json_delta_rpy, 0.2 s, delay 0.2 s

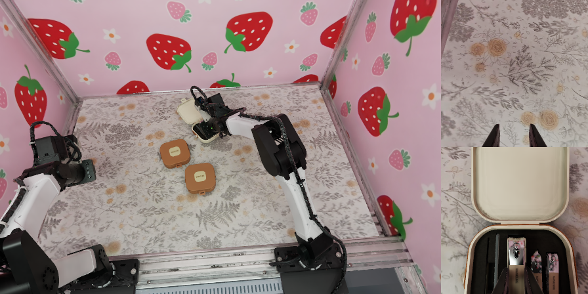R 516 -19 34, 54 37 -76, 57 -82 0, 17. L 291 374 121, 51 9 -86, 18 -98 0, 29. Camera -136 -45 849, 56 -2 -83, -7 -100 -2

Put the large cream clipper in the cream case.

{"right": {"position": {"x": 0.6, "y": -0.5, "z": -0.7}, "rotation": {"roll": -0.1, "pitch": 0.1, "yaw": 0.0}, "grip": 0.15}, "left": {"position": {"x": 2.1, "y": -0.9, "z": 0.4}, "rotation": {"roll": 0.1, "pitch": -0.2, "yaw": 0.1}}}
